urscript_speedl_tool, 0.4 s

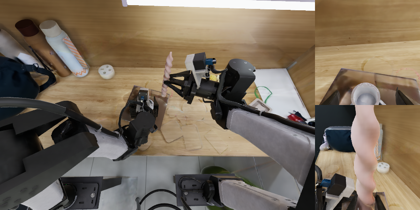R 44 327 263, -94 5 33, 33 -2 94, 19. L -39 476 282, 6 21 98, 100 2 -7, 68. Camera 547, 2 88 47, 100 -2 0

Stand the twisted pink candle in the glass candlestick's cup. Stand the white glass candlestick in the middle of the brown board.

speedl(in_tool([-0.003, -0.001, 0.026, -0.01, 0.00, 0.00]), a=5) # right
rq_move(255) # right
speedl(in_tool([0.006, -0.021, -0.085, -0.01, 0.00, 0.00]), a=5) # left
rq_move(64) # left
